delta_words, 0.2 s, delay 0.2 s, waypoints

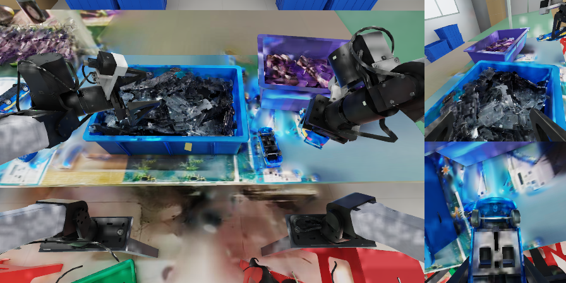R 246 386 293, -5 91 41, 93 19 -31, 50. L -156 342 375, 87 16 48, 44 22 -87, 91. Camera 556, 1 84 54, 100 -1 0

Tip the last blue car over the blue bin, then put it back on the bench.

R right 45 down 13 away 17 tipaway 13 ccw 2 tipright 12 close 42 L right 0 tipaway 0 open 1
